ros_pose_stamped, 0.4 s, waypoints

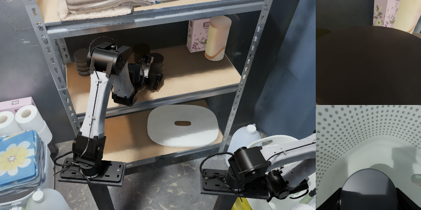R 172 -459 -283, 61 -12 -78, -26 -97 -5, 78. L 494 79 25, 88 -41 -25, -42 -91 1, 78. Camera -417 -24 823, 67 6 -74, 9 -100 0
right_pose: {position: {x: 0.1720, y: -0.4594, z: -0.2833}, orientation: {x: 0.936, y: -0.131, z: 0.327, w: 0.018}}
right_gripper: {position: 0.0779}
left_pose: {position: {x: 0.4940, y: 0.0788, z: 0.0254}, orientation: {x: 0.772, y: -0.165, z: 0.598, w: 0.137}}
left_gripper: {position: 0.0782}

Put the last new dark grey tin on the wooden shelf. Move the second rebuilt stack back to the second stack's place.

right_pose: {position: {x: 0.1930, y: -0.4565, z: -0.1456}, orientation: {x: 0.934, y: -0.112, z: 0.337, w: 0.033}}
right_gripper: {position: 0.0666}
left_pose: {position: {x: 0.4605, y: 0.1111, z: 0.1335}, orientation: {x: 0.777, y: -0.057, z: 0.624, w: 0.051}}
left_gripper: {position: 0.0665}
